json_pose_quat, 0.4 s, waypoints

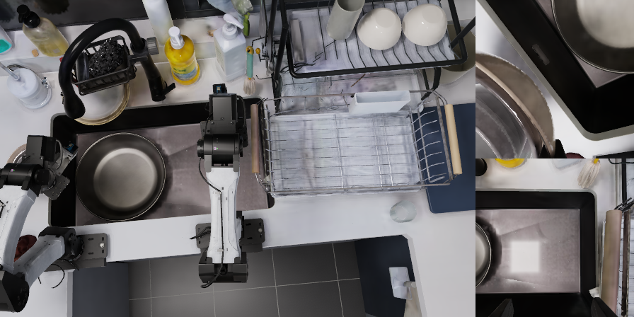R 234 -245 459, 46 -1 -89, -1 -100 0, 61. L 183 253 311, 19 28 -94, -60 -73 -33, 3. Camera -105 -261 1447, 26 -1 -97, -9 -100 -2
{"right": {"position": [0.234, -0.245, 0.459], "rotation": [0.002, 0.972, -0.002, 0.235], "gripper": 0.061}, "left": {"position": [0.183, 0.253, 0.311], "rotation": [0.164, -0.928, 0.332, -0.043], "gripper": 0.003}}

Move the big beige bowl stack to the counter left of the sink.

{"right": {"rotation": [0.002, 0.972, -0.003, 0.236], "gripper": 0.060}, "left": {"position": [0.228, 0.345, 0.325], "rotation": [0.243, -0.950, 0.185, -0.061], "gripper": 0.000}}
